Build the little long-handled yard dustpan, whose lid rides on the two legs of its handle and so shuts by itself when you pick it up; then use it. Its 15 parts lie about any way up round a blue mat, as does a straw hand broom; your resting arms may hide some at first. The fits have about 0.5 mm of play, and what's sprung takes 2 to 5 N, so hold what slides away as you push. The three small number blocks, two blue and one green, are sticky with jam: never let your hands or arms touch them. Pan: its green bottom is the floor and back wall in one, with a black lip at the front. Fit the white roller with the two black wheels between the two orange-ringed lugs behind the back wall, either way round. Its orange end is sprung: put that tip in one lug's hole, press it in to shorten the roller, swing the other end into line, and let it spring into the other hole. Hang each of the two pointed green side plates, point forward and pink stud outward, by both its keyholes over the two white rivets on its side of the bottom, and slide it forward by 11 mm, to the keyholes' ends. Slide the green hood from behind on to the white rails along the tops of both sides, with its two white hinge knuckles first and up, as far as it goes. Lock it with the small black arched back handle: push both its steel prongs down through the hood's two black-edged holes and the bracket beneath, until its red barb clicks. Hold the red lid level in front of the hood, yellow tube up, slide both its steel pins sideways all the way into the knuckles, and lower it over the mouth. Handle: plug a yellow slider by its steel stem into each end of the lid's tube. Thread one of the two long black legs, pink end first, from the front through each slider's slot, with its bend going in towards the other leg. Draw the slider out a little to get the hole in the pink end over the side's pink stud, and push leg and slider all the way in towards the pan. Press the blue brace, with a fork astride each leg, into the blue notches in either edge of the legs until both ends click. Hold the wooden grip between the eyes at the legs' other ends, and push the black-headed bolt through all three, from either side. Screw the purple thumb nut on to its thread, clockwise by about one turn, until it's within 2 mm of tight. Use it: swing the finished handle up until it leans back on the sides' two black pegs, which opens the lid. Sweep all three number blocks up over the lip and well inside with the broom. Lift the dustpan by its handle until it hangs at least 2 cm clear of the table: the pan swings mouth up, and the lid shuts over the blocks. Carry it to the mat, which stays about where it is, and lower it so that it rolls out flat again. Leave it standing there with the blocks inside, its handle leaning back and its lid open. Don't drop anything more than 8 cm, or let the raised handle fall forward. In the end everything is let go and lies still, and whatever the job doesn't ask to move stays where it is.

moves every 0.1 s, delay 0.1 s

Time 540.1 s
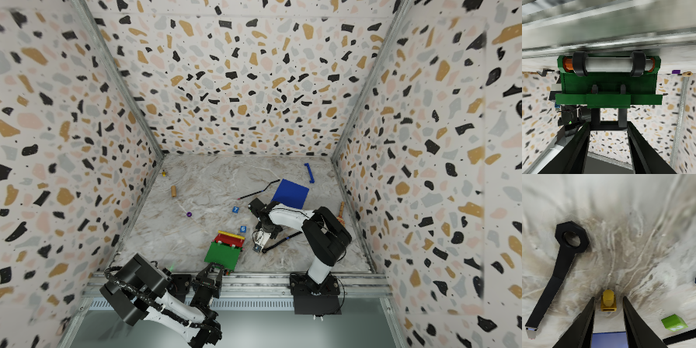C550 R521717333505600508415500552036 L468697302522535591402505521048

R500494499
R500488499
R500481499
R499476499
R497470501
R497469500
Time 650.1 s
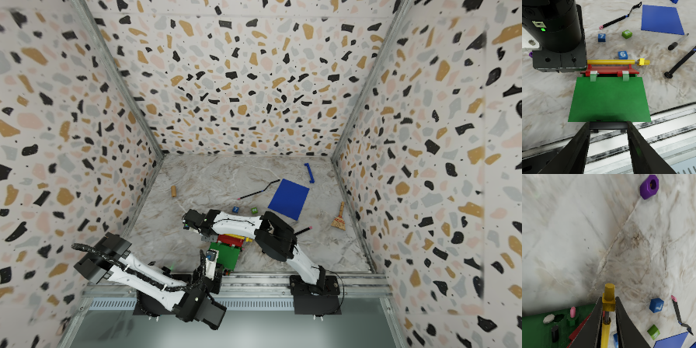C550 R449712332485593533515470594017 L462701301522561577597494477047

R498499502
R498499502
R497499502
R497499502
R497499502
R497499502
R497499502
R497499502
R497499502
R498499502
R498499502
R500499501
R501499500500501501490
R503500500
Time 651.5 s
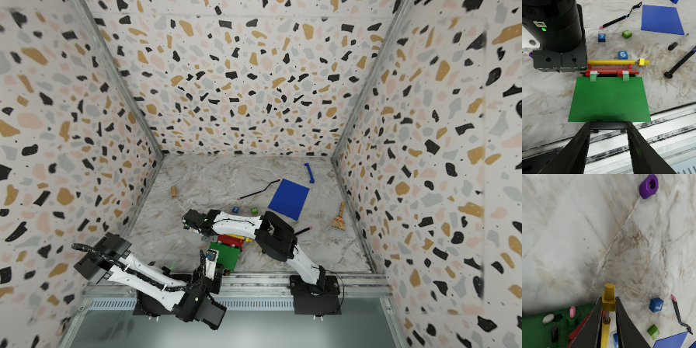C550 R449712332485593533516469594017 L462701301522561577597494477047

R505500499500501502490
R506500498
R506500498
R503500499
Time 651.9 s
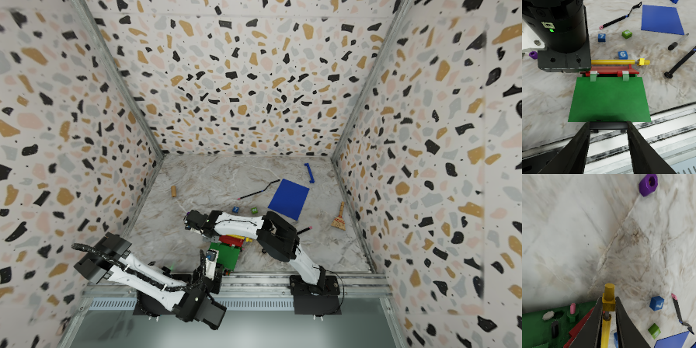C550 R451712332484593533516469594017 L462701301522561577597494477047

hold
hold
hold
R500500500499501500529
R500500500500500500529
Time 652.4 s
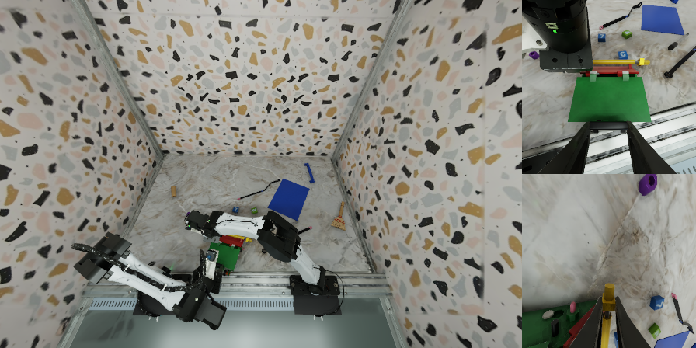C550 R451712331484593534516469594019 L462701301522561577597494477047

R500500500500500500523
R500502497
R500503497
R500503497
R500503497
R500503497
R500502497
R500502497
R500502498
R501502498
R501502498
R500502498
R500502498
R501502498
R501502498
R501502498
R501502498
R501497495
R502491492
R503485490
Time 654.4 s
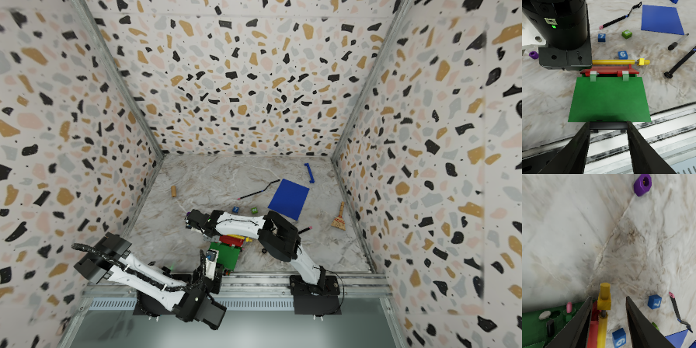C550 R451711333483592535517468593044 L462701301522561577597494477047

R504480488
R503477488
R502476490
R502476491
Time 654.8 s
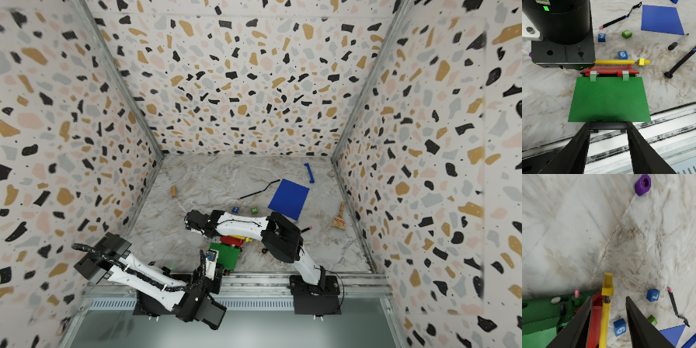C550 R453707330484593534516469594044 L462701301522561577597494477047

R501475492
R501480499499505503478
R500485506497509504478
R501490512495514506488
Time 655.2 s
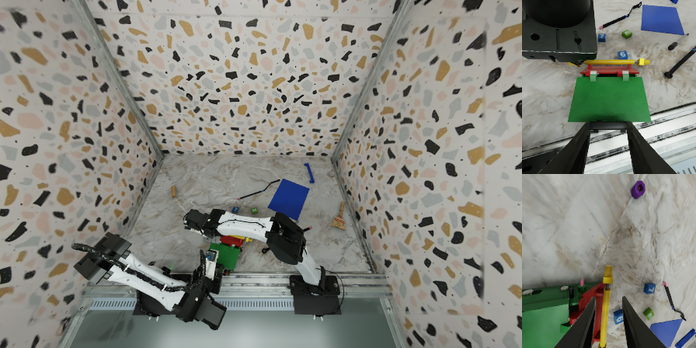C550 R454703328484593533518470594029 L462701301522561577597494477047

R502492515494517506500
R504495520494520507500
R504497521493521507500
R504500521492523507500
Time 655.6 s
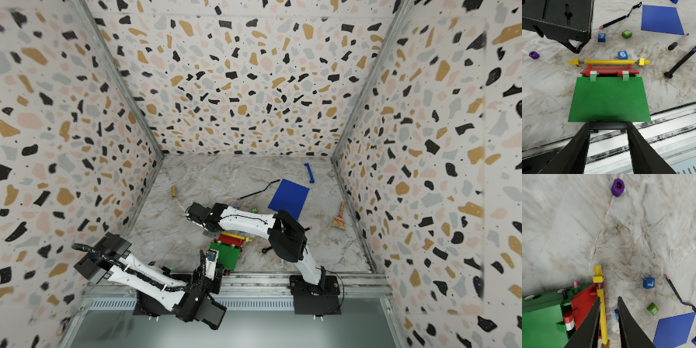C550 R454700332483593531534476591023 L462701301522561577597494477047

R504500522492524508500
R505503522491525507500
R506507521491525507500
R506508522490525506500
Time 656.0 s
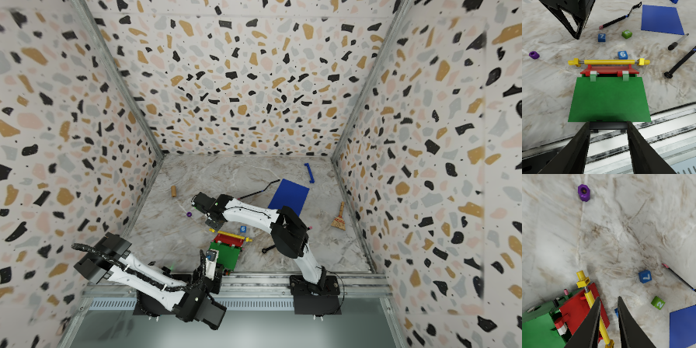C550 R455697340482594530557486581023 L462701301522561577597494477047

R506511521490525506500
R506511522490525506500
R507512521490526506500
R508512521489526506500
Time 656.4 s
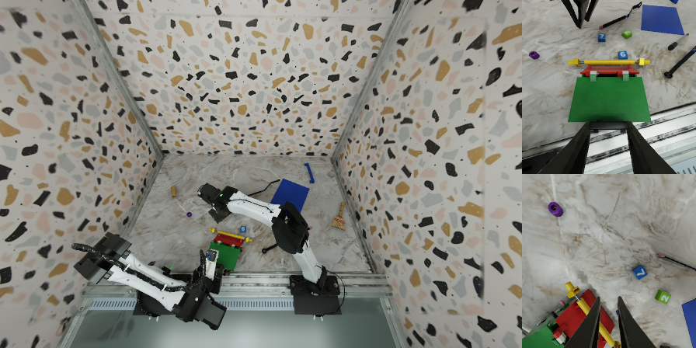C550 R457696348481594527576497565023 L462701301522561577597494477047

R508512522489526506500
R509512522489525505500
R509513522489525505500
R510513520489525505500
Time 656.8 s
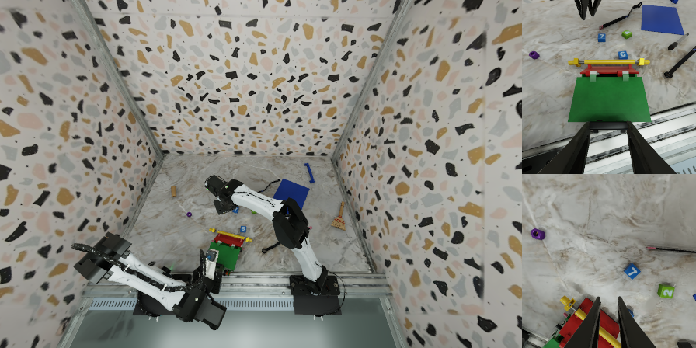C550 R460695357480595524590508543023 L462701301522561577597494477047

R510514520488525505500
R511514520488525505500
R511514521488525505500
R513515520488525504500
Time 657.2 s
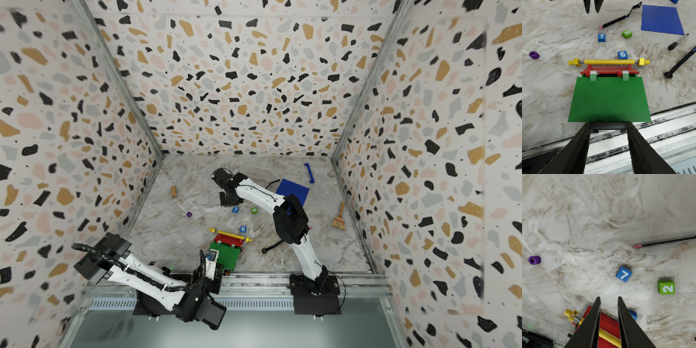C550 R463695365479595521597517519023 L462701301522561577597494477047

R513515520488525504500
R514515519487525504500
R514515519487525504500
R515515518487526504500
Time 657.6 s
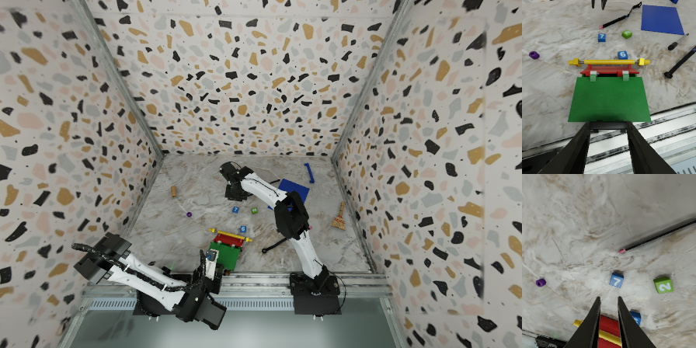C550 R468696374478596517597524492023 L462701301522561577597494477047

R516516518487525504500
R516517516487525504500
R516517517486525504500
R515517516487524503500
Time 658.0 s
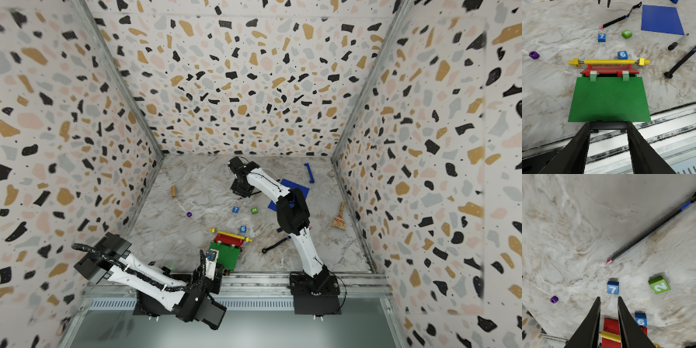C550 R475696382476596514590527465023 L462701301522561577597494477047

R513516513488521503500
R512515509489518502500
R507514504491512501500
R505514505492509501500
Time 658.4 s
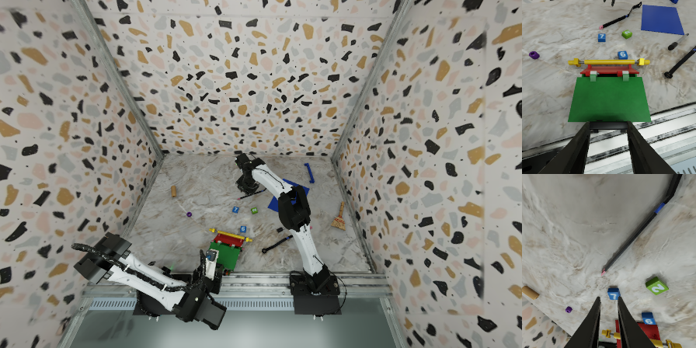C550 R480697387475596512579527445023 L462701301522561577597494477047

R505514504493508500500
R506515505493508500500
R506515504494507499500
R506515505494507500500
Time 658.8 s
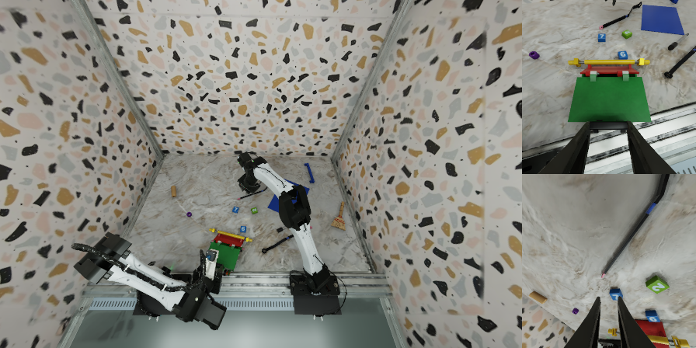C550 R482698389473596510574527438023 L462701301522561577597494477047

R506514505493507500500
R506514505494506500500
R505514504494505499500
R503515501495503499500
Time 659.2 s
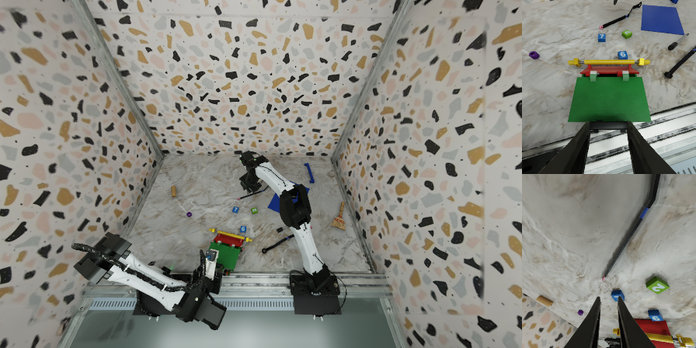C550 R484698391473596509569526433023 L462701301522561577597494477047

R501514500495502498500
R501514500496501498500
R501514500496501498500
R501514500496500498500
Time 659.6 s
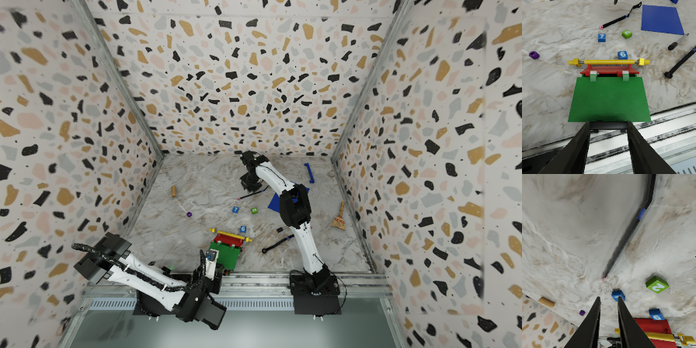C550 R484698391472596509568526431023 L462701301522561577597494477047

R501514500496500498500
R501514500497500498500
R502515500497500498500
R502515500497500498500
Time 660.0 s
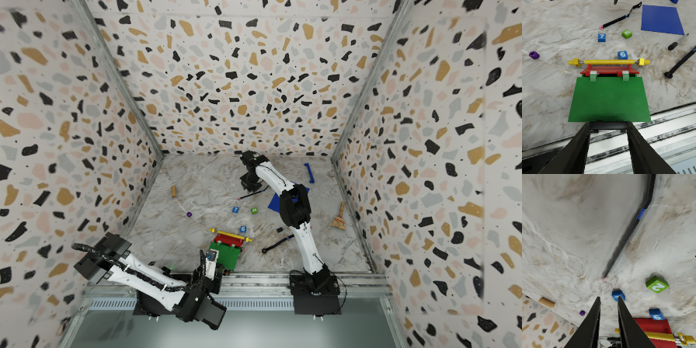C550 R484698391473596509568526431023 L461701301522561577597494477047

R502515500497500498500
R502515500497500498500
R502515500497500498500
R501514500497500499500
R501510500
R501504500
hold
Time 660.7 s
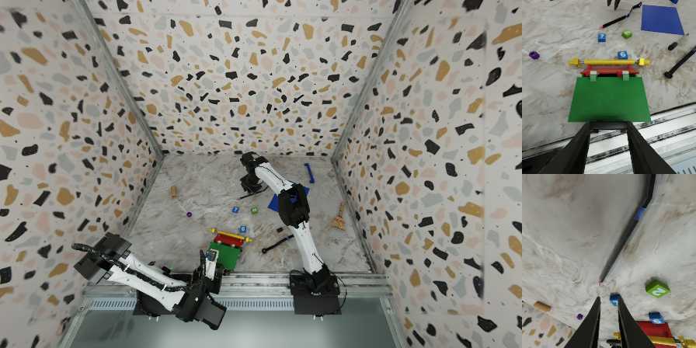C550 R484702391474596506568523430023 L461701301522561577597494477047

hold
R507502505496507501500
R513503511493515503500
R519504514491520503500
R519503513491520503500
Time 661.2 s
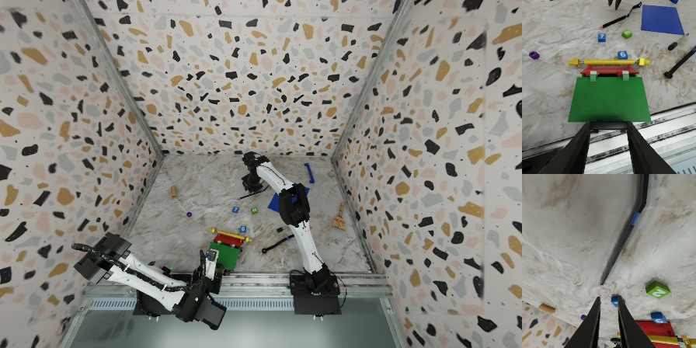C550 R487703394473596505562522425023 L461701301522561577597494477047

R514501509492517503500
R508499505493514503500
R505498503494512503500
R505499502494510502500
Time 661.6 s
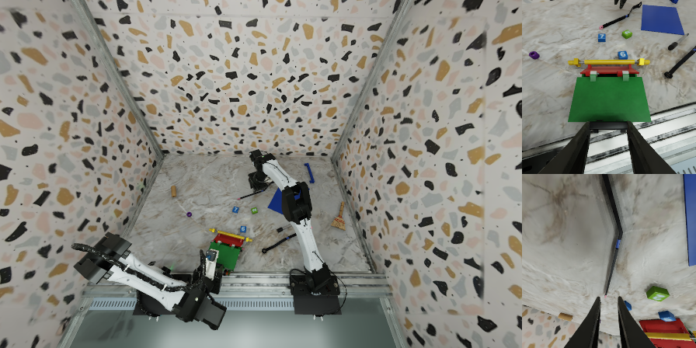C550 R493704398471596504548518414023 L461701301522561577597494477047

R506499502495509502500
R506500503495509502500
R507500503495509502500
R505500502495507501500
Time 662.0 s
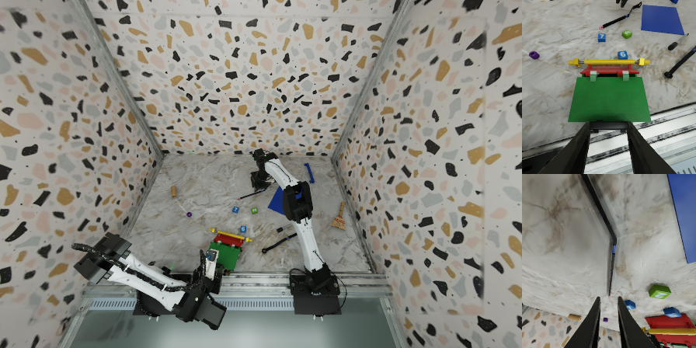C550 R496704400469595504538516409023 L461701301522561577597494477047

R503500500497505501500
R500499498498502500500
R499499497
R499499497
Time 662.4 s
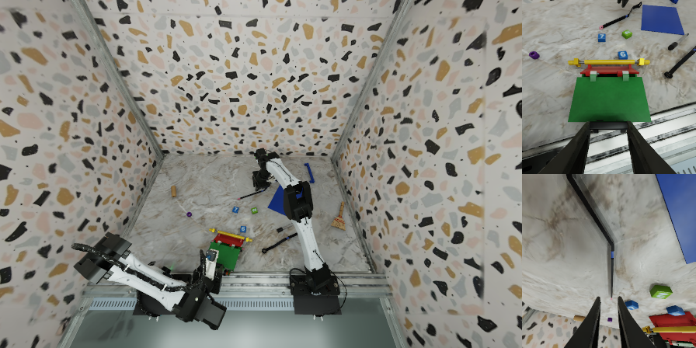C550 R498704401469595503534514407023 L461701301522561577597494477047

R499499497
R499499497
R499499497
R499499497
R499499497
R499499497
R499499497
R499499497
R499499497
R498505497
R497510496498500499500
R496516496
R495520496498499499500
R495523497
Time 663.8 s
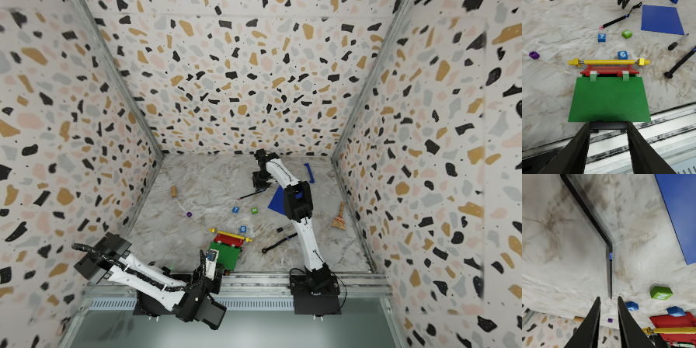C550 R498706401469595502533513407023 L461701301522561577597494477047

R493523498
R492519498
R493513498
R493511498
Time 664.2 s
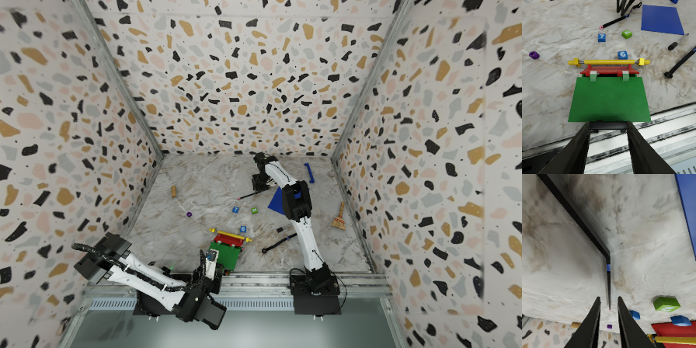C550 R497712401470595501534512407023 L461701301522561577597494477047

R494512498
R494514498
R494516497
R494515497
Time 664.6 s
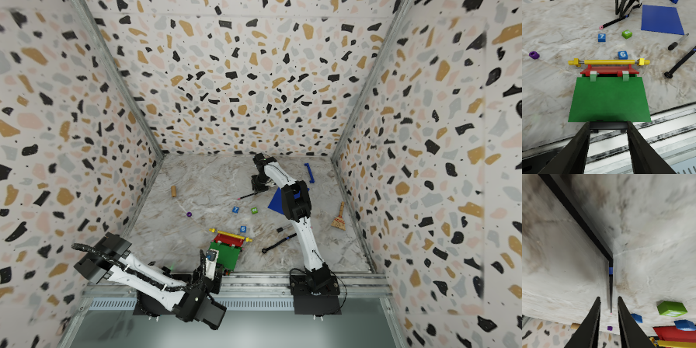C550 R496713401469595502534513407023 L461701301522561577597494477047

R495512496
R496508496
R497506496
R497505497
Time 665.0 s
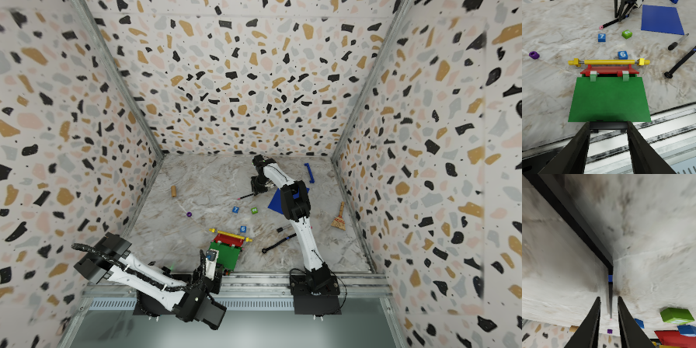C550 R496716401469595502534512407023 L461701301522561577597494477047

R497505497
R497505496
R497505496
R497505496
R497505496
R497505496
R498504497
R499504497
R499504497
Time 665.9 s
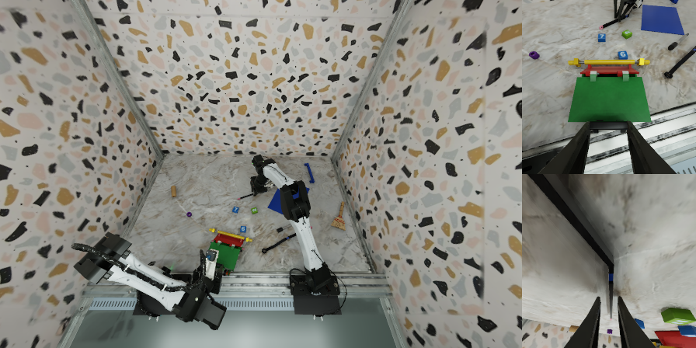C550 R495716401469595502534512407023 L461701301522561577597494477047

R499504497
R499504498
R499504498
R499504498
R499504498
R499503498
R499504498
R499503498
R499503498
R499504498
R499504498
R499504498
R499503498
R499503498
R499503498
R499503498
R499503498
R499503498
R500503499
R500502499
R500502499
R499502499
R500503499
R500503499
R500503499
R500503499
R500503499
R500502499
R500502499
R500502499
R500502499
R500502499
R500502499
R500502499
R500502499
R500502499
R500502499
R499502499
R499502499
R499502499
R499502499
R499502499
R499502499
R500498498
R501494497499499499500
R500497497
R499499498
R499501499
R499503499
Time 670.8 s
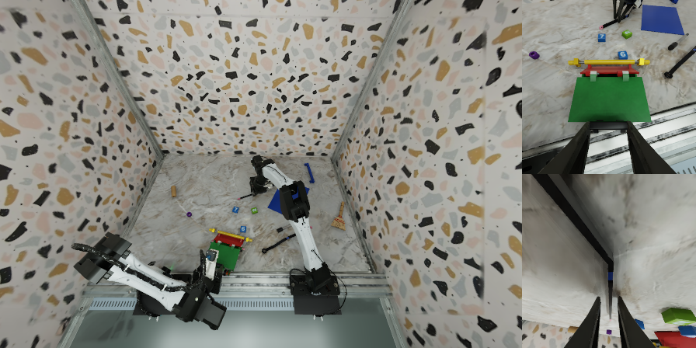C550 R495716400470595501535512407022 L462701301522561577597494477047

R500503499
R500503498
R500503498
R500503498
R500503498
R500503498
R500503498
R500503498
R500503498
R500503498
R500503498
R500503498
R500503498
R501499498
R502494498
R502497498
R501499499
R500502499
R499504499
R500504498
R500504498
R500504498
R500504498
R500503498
R500504498
R500503498
R500503498
R500504498
R500504498
R500504498
R500503498
R500504498
R500504498499500500478
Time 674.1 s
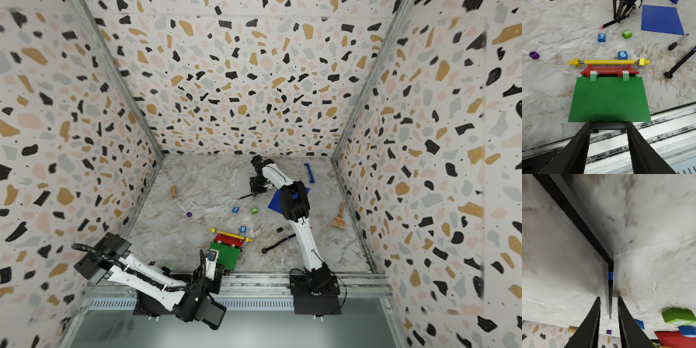C550 R495716400470595501535512407022 L462701301522561577597494477047

R500504498499500500478
R500503499500500500493
R501503500
R501503500
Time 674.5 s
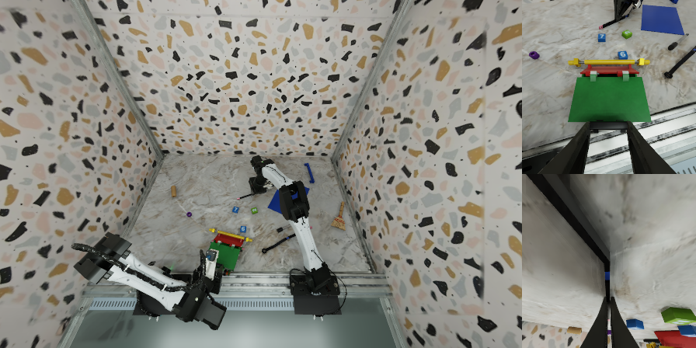C550 R494716400470595500535511407004 L462701301522561577597494477047

R501503500
R501503500
R501503500
R501503500
R501503500
R501503500
R501503500
R501503500
R501503500
R501503500
R501496500
R501489500
R501482500
R501476501
R502469501
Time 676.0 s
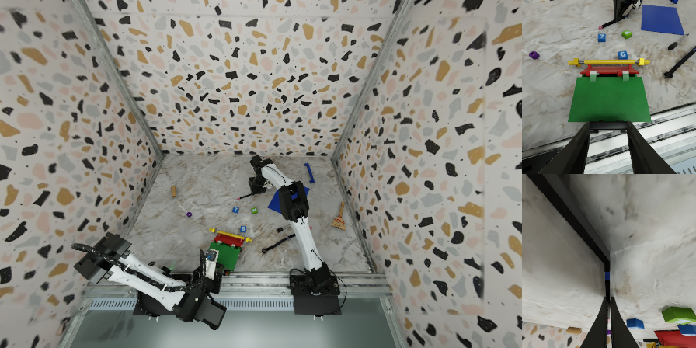C550 R494716399470596499535510407004 L462701301522561577597494477047

R503462503
R503458505503501502497
R504458505503501502497
R503466496504496500497
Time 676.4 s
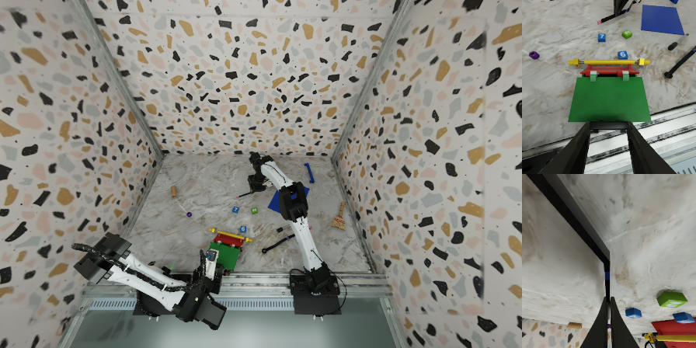C550 R493710399471596499536510407004 L462701301522561577597494477047

R502474488504492497497
R500476479506486495497
R498470475509483495497
R499461475512480496497
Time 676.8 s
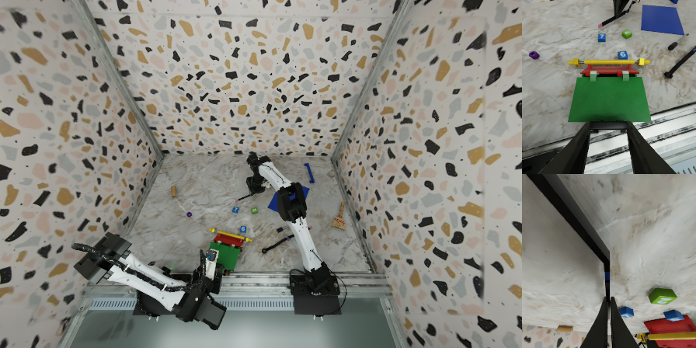C550 R492713393476597493544505410004 L462701301522561577597494477047

R499452479515479498497
R501451482517478499497
R503455481517477498497
R505461480516477497497
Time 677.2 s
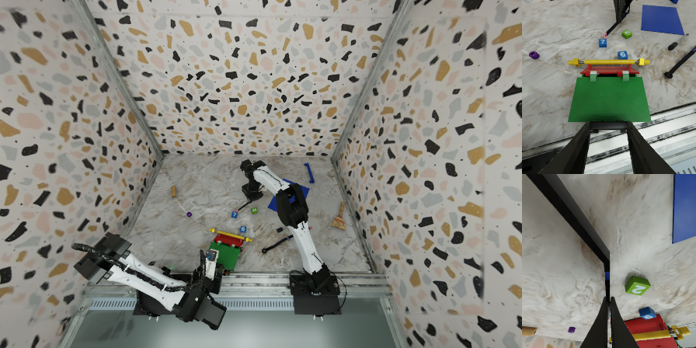C550 R489710381484598493562504422004 L462701301522561577597494477047

R506464480515477497497
R507466480515477497497
R509466480514476497497
R510467482514478497497
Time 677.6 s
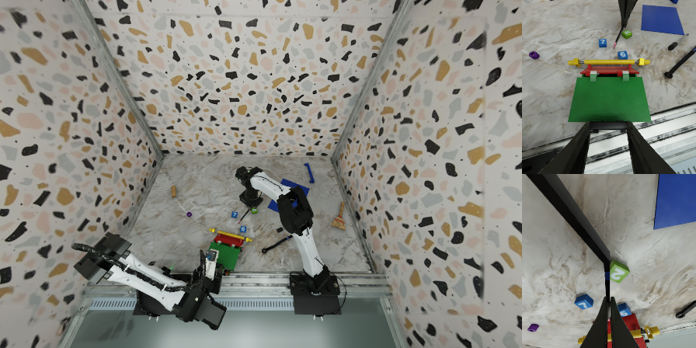C550 R489708368493600495580503440004 L462701301522561577597494477047

R510469486513480498497
R510471490512484499497
R507472499511489501497
R507473501510491502497
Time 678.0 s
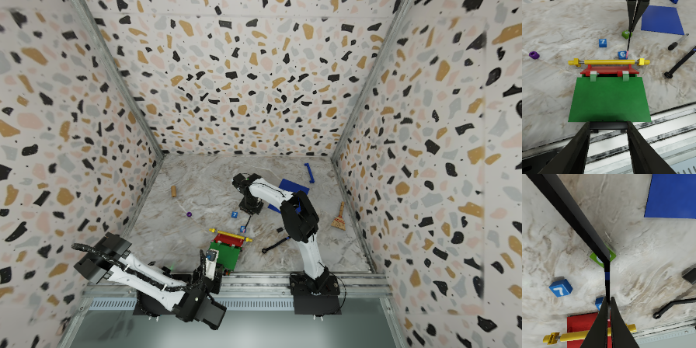C550 R490706358499600498590500457004 L462701301522561577597494477047

R506474502510492502497
R506474500509492502497
R505474500509493502497
R504474502509494503497
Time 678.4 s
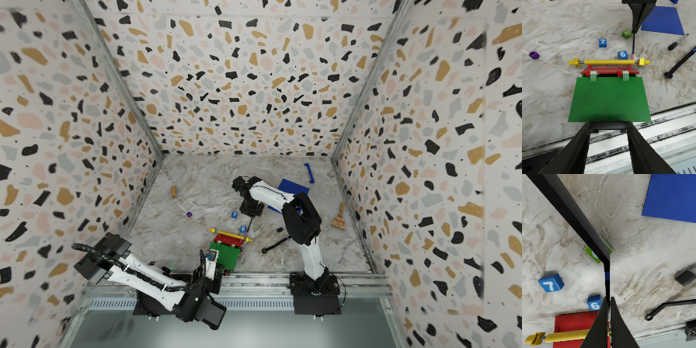C550 R492706356501600500593499463004 L462701301522561577597494477047

R505474502509495503497
R506474501508495503497
R505474502508495503497
R503475504508496503497
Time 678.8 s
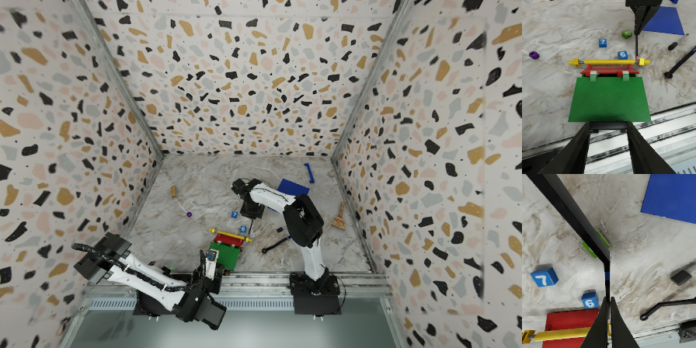C550 R492706353503600501595498469004 L462701301522561577597494477047

R502475507508498504497
R502476508507499504497
R503475508507500504497
R503475508507500504497
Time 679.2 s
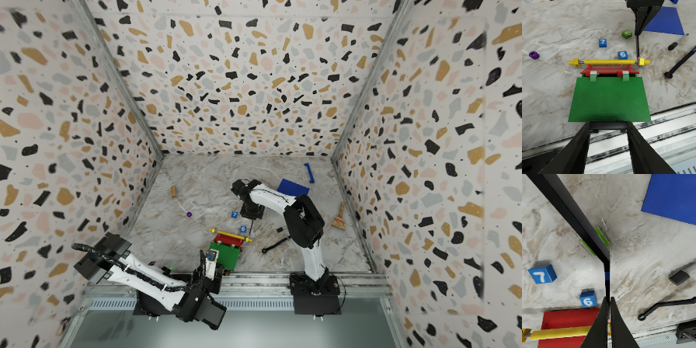C550 R492706352503600502596497471004 L462701301522561577597494477047

R503475508507500504497
R503475508507500504497
R503475508507500504497
R502477507506500504497
R501484504505500503497
R501492502
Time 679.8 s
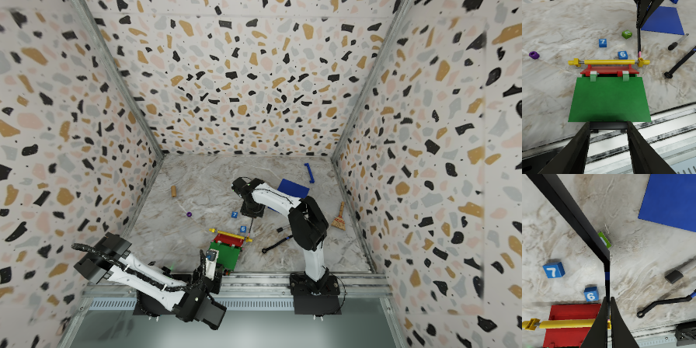C550 R492701353501600507596501472004 L461701301522561577597494477047

R502498501
R502499501
R502499501
R502498501
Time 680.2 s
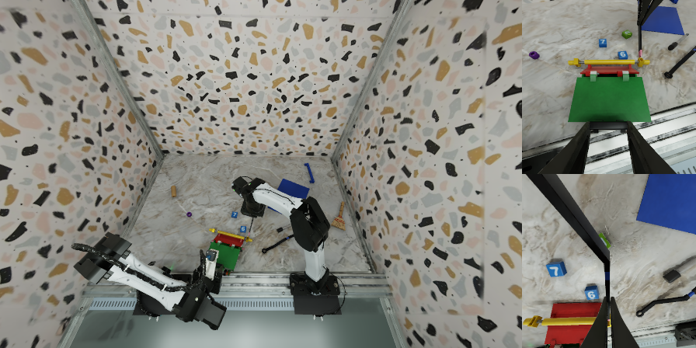C550 R493700353501600508596502472004 L462701301522561577597494477047

R501498501
R502498501
R502498501
R501498501
R501498501
R502498501
R501496500499500500497
R500494499
R498492499499500501497
R496489499
R495490499
R495492499
R496494498
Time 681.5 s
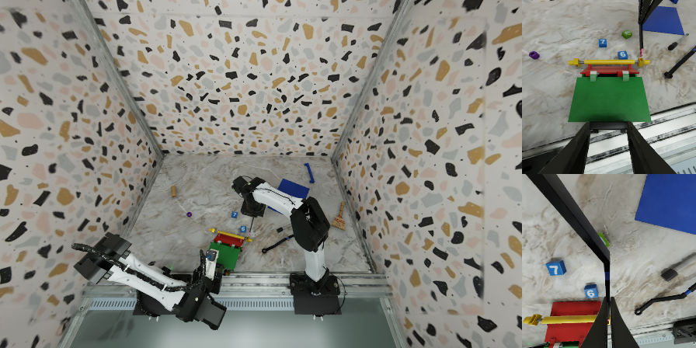C550 R493699353501600507596501472004 L462701301522561577597494477047

R496494497
R495495496
R495496495
R496496496
R497496497
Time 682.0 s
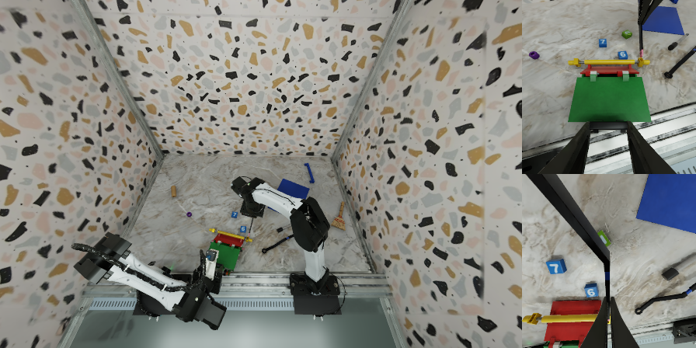C550 R492699352501600507596501473004 L462701301522561577597494477047

R498496497
R498496497
R498497497
R498498497
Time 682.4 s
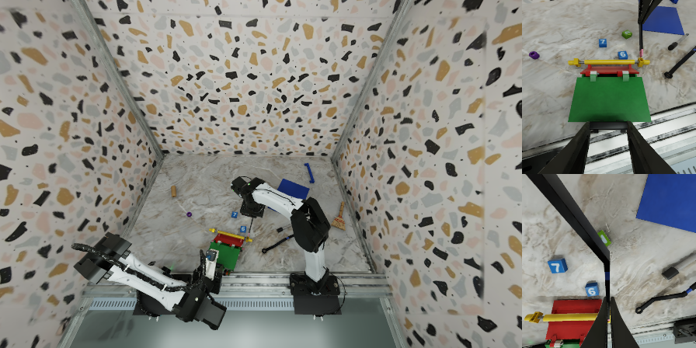C550 R492699352501600508596502473004 L461701301522561577597494477047

R499498497
R499498497
R499498497
R498498498
R498498498
R498498498
R498498498
R498498498
R498499498
R499499499
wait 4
R499498497498499501497
R498498495
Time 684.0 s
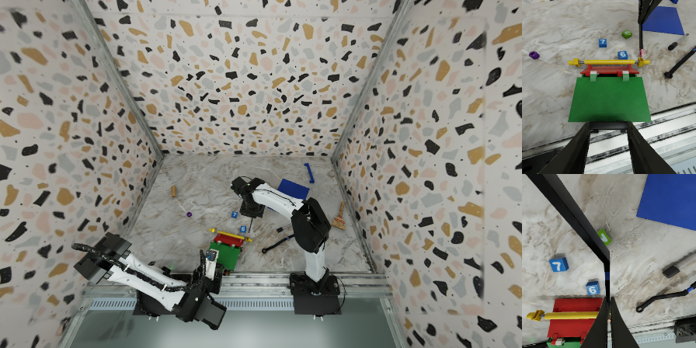C550 R492698352500600508596502472004 L461701301522561577597494477047

R498499496
R499500497
R499501498
R500502499
